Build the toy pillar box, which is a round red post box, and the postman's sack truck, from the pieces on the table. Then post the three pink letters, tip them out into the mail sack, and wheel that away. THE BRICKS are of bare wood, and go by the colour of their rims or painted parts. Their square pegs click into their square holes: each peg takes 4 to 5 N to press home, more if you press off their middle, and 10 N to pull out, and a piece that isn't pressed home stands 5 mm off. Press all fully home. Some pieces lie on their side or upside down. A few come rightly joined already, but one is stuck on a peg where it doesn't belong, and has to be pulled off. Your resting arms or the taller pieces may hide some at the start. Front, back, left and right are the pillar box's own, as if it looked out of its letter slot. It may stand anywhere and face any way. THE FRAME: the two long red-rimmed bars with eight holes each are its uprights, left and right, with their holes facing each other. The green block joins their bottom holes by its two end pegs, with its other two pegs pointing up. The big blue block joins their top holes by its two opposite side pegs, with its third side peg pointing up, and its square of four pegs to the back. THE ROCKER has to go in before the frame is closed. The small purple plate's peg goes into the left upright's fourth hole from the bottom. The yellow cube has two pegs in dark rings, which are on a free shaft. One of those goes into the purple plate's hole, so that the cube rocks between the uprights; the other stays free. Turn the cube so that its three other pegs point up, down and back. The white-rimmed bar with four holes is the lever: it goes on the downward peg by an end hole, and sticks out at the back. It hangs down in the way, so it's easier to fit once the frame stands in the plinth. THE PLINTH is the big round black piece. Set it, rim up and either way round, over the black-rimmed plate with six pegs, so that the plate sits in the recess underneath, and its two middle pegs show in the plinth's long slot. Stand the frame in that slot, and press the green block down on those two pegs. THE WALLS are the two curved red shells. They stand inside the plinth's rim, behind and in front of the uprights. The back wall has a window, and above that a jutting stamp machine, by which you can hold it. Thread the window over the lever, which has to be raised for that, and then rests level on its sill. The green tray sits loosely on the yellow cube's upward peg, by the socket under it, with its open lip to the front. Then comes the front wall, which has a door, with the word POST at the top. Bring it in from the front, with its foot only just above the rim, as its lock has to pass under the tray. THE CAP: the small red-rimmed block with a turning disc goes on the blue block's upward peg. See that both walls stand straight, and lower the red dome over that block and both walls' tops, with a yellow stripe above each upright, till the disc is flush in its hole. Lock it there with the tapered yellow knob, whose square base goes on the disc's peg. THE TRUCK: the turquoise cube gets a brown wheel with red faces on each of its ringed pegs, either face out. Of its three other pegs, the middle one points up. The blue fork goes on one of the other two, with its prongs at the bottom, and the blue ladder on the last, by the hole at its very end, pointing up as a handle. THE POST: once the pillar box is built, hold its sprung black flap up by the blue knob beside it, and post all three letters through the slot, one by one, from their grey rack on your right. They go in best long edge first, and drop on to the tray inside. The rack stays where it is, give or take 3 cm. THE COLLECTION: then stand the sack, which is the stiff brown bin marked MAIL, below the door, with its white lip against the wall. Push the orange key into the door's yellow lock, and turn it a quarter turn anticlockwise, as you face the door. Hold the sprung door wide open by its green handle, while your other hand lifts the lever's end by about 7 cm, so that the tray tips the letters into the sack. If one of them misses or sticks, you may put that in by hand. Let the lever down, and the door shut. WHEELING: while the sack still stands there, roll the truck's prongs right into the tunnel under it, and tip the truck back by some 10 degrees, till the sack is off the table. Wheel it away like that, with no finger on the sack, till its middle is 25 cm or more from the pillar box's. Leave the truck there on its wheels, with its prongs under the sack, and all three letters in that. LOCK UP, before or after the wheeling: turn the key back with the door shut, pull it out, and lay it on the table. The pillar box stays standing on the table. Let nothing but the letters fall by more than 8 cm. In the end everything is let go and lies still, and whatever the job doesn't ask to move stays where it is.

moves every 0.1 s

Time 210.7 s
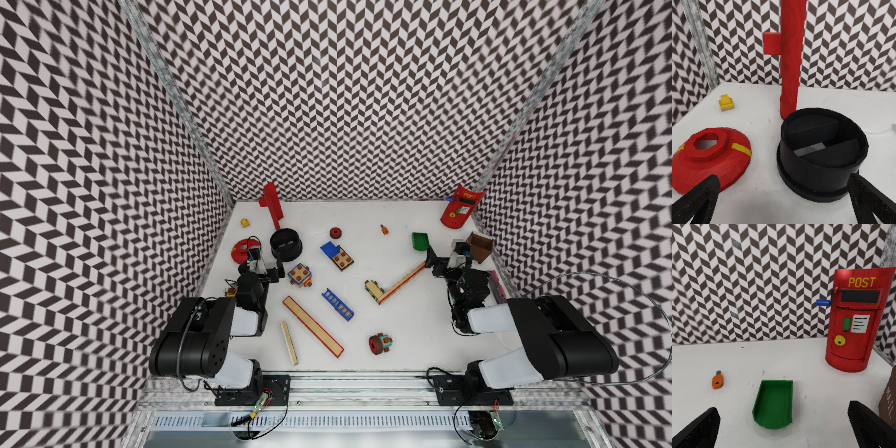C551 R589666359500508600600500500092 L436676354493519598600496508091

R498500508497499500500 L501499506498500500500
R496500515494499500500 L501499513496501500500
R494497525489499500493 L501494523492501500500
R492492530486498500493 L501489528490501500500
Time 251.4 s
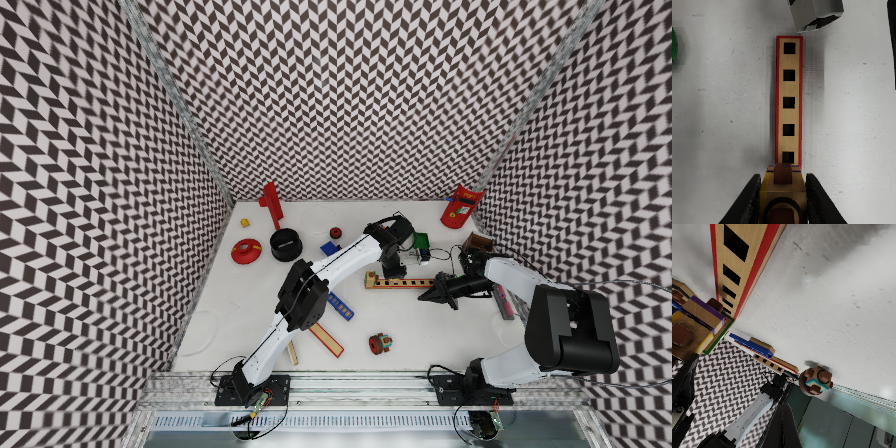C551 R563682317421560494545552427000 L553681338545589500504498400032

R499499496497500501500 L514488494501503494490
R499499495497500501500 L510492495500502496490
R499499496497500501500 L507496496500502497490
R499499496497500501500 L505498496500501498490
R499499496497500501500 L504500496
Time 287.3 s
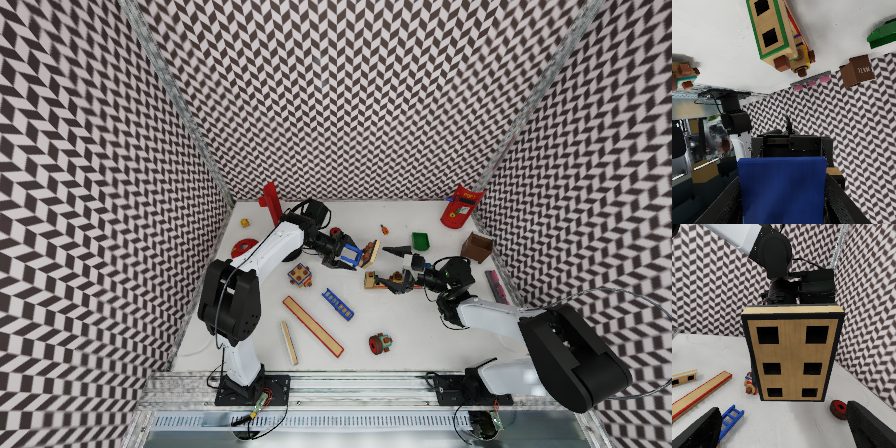C551 R529648331405496532532475591089 L515655335587545479534476591052

R499489504505503502500 L501480495502501494490
R499490504505503502500 L501487497501500496490
R499490504505503502500 L501496499
R499490504505503502500
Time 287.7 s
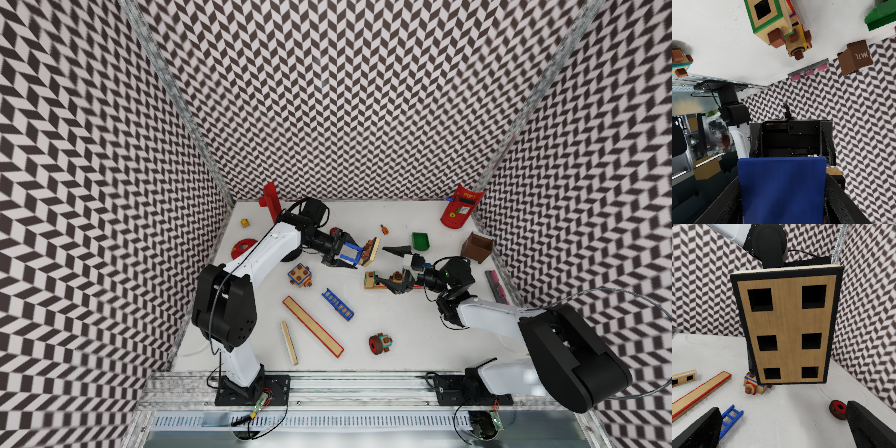C551 R529648331405496532532475591089 L515650334589542480533473590052

R499490504504503502500
R499490504504503502500
R499490504504502502500
R499490504505502502500
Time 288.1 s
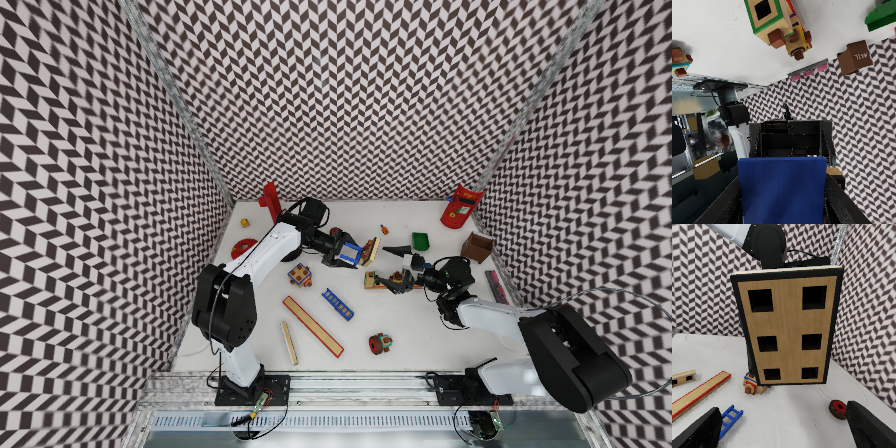C551 R529648332405496532532475591089 L515651334589541480533473590052

R499489504505502502500
R499489504505502502500
R499489503505502502500
R499489503505502502500
R499489503505502502500
R499489503505502502500
R499489503505502503500
R499490503504502502500
R499492503504502502500
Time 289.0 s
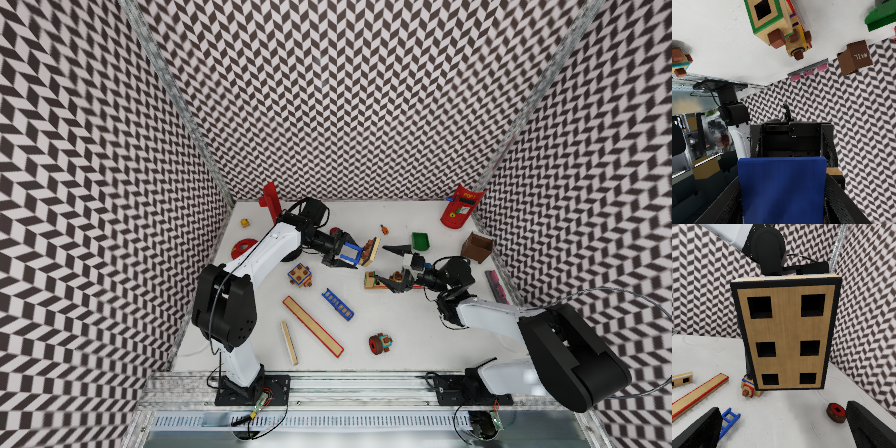C551 R528647332406495533533473591089 L515651334589541480533473591052

R500494502503502502500
R500494502502502501500
R500495502
R500496501
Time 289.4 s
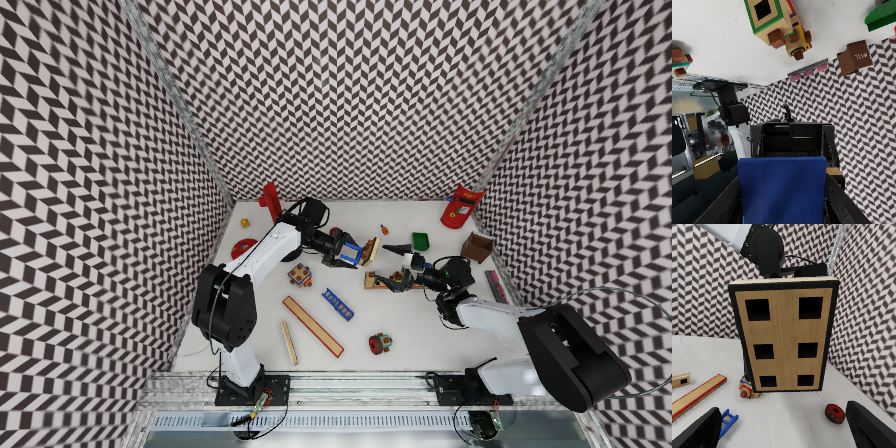C551 R528646332406494533534473590089 L515651334589541480533473591052

R500496501
R500496501
R498497501501500501500
R496498502500500501500
R492497504500500503500
R489495507500500504500
R488494508500500504500
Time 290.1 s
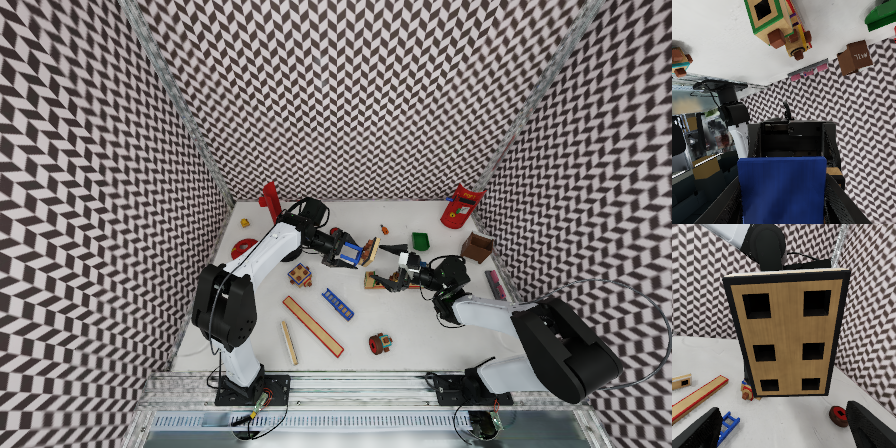C551 R525647333405494532533474591089 L515651334589541480533473591052

R489491507501501504500
R492490505502502503500
R493492505501502503500
R493493506501502502500
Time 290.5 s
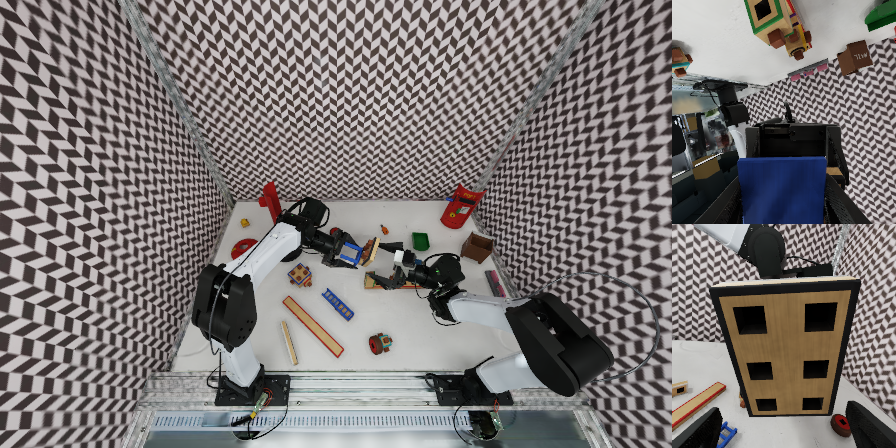C551 R522646334406492532533474591089 L515651334589541480533473591052

R495495505
R495495504
R496497504
R495498504
